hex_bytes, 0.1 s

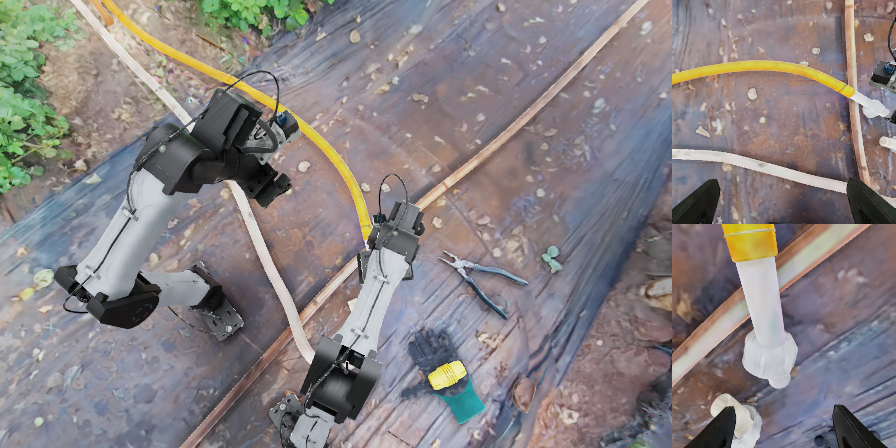R 107 922 158, 3 100 -4, 100 -2 9, 69. L -121 692 313, 36 88 30, 64 0 -77, 91. Camera 1002, 0 96 29, 100 0 0

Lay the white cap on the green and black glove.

8117FD8058037F07F23CC7FE8017F9800800800001
